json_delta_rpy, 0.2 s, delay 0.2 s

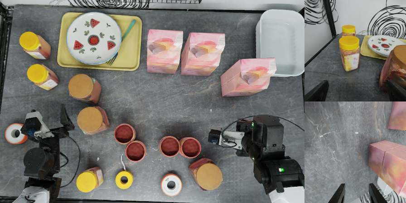R 319 -279 118, 45 -2 -89, 89 0 45, 38. L 356 323 109, 95 21 -23, 22 -98 3, 90. Camera 277 3 865, 15 -1 -99, 2 -100 1

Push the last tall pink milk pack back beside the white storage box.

{"right": {"position": {"x": 20.3, "y": -5.9, "z": -3.6}, "rotation": {"roll": 0.2, "pitch": 0.0, "yaw": 0.3}, "grip": 0.44}}
